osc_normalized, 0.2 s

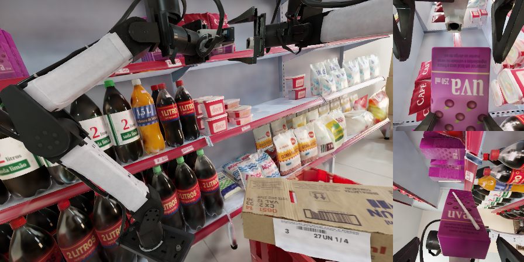R 318 99 910, -17 98 10, 1 11 -99, 92. L 303 169 911, 99 -14 -6, -5 8 -100, 41. Camera -210 -28 813, 83 48 -28, 45 -88 -19

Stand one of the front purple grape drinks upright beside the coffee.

[-0.004, 0.044, -0.001, 0.001, -0.010, 0.022, -1.00, 0.000, 0.000, 0.000, 0.000, 0.000, 0.000, 0.59]
